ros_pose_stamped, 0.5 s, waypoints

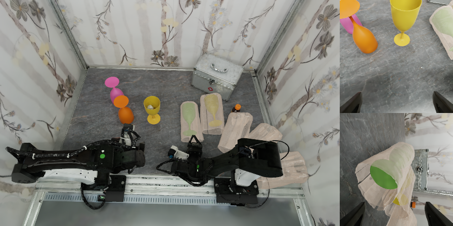R 183 -104 82, 96 -1 -28, 28 -9 96, 76. L 140 166 172, 74 -16 -66, -19 -98 2, 94. Camera -190 9 951, 53 0 -85, 2 -100 1
right_pose: {position: {x: 0.1833, y: -0.1036, z: 0.0824}, orientation: {x: 0.595, y: 0.536, z: 0.440, w: 0.407}}
right_gripper: {position: 0.0765}
left_pose: {position: {x: 0.1400, y: 0.1661, z: 0.1723}, orientation: {x: 0.906, y: -0.085, z: 0.412, w: 0.049}}
left_gripper: {position: 0.0938}

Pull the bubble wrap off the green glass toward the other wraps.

right_pose: {position: {x: 0.2405, y: -0.1032, z: 0.0627}, orientation: {x: 0.597, y: 0.542, z: 0.434, w: 0.403}}
right_gripper: {position: 0.0768}
left_pose: {position: {x: 0.1401, y: 0.1662, z: 0.1723}, orientation: {x: 0.906, y: -0.084, z: 0.412, w: 0.049}}
left_gripper: {position: 0.0934}
